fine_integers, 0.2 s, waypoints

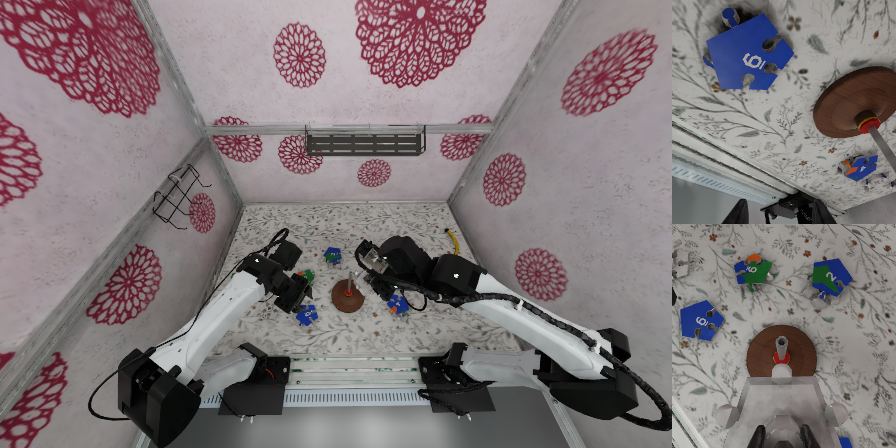R 200 -37 252, 38 47 -79, 77 -64 -1, 20. L 164 152 150, -4 -40 -92, 84 -51 19, 36. Camera -56 59 799, 64 0 -77, 0 -100 0
20006,-3673,25244,-24804,-11624,-8357,1973,16381,15193,15022,24453,13265,-3199,3586

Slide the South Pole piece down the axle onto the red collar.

20043,-3611,25267,-24768,-11680,-8225,0,16356,15187,14951,24407,13310,-3222,3562
